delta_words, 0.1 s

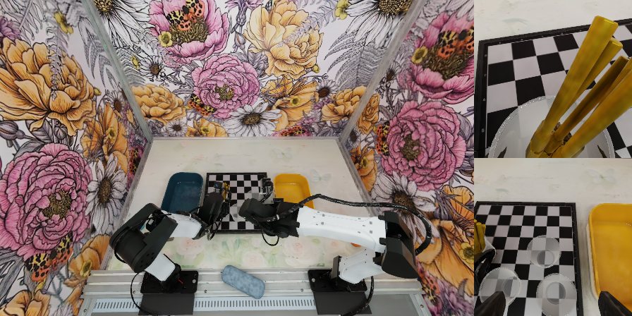R 100 696 364, -3 64 77, 100 0 4, 83. L -70 826 444, 20 58 79, 97 -2 -23, 60. Camera 879, 0 77 64, 100 -1 0

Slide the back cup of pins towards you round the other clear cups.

R tipaway 0 open 1 L left 24 down 4 near 34 ccw 7 tipleft 1 close 4
